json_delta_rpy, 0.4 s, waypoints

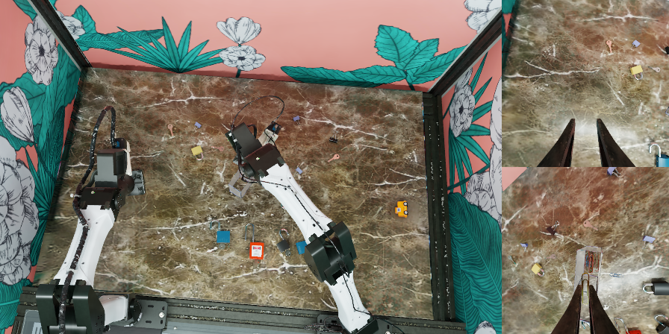R 432 -1 116, 36 5 -93, -42 -88 -21, 9. L 354 324 127, 48 3 -88, 15 -99 5, 29. Camera 61 -17 1226, 30 2 -95, 8 -100 0

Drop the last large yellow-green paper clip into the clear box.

{"right": {"position": {"x": 4.8, "y": 1.1, "z": 13.0}, "rotation": {"roll": 1.2, "pitch": -2.0, "yaw": -0.3}, "grip": 0.06}, "left": {"position": {"x": -0.9, "y": -0.1, "z": 1.0}, "rotation": {"roll": -0.3, "pitch": 0.1, "yaw": 0.0}, "grip": 0.31}}
